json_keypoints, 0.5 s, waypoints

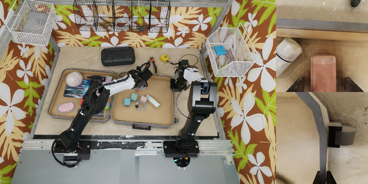R 354 -294 52, 7 15 -99, -8 -98 -15, 9. L 412 -60 26, 49 -2 -87, -3 -100 0, 58. Camera -150 -43 958, 47 -2 -88, 0 -100 2
{"right": {"points": [345.8, -311.9, 170.7, 355.3, -280.0, 54.4, 352.9, -308.7, 50.0]}, "left": {"points": [352.9, -58.4, 130.9, 410.6, -99.7, 26.5, 413.2, -21.3, 26.4]}}

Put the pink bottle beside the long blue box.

{"right": {"points": [345.8, -311.9, 170.7, 355.1, -282.2, 54.1, 353.1, -306.4, 50.4]}, "left": {"points": [353.2, -58.7, 131.8, 411.9, -70.9, 27.4, 412.6, -50.9, 27.4]}}
